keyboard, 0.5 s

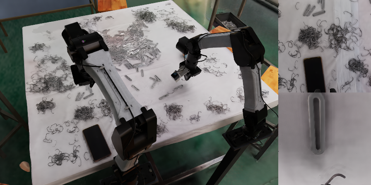R 261 814 838, -1 100 6, -54 -6 84, 3. L -169 533 540, -15 88 44, 94 -1 33, 12. Camera 847, 0 74 67, 100 0 0

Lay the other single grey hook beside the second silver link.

R> d1 f9 s1 k1 l1 x3
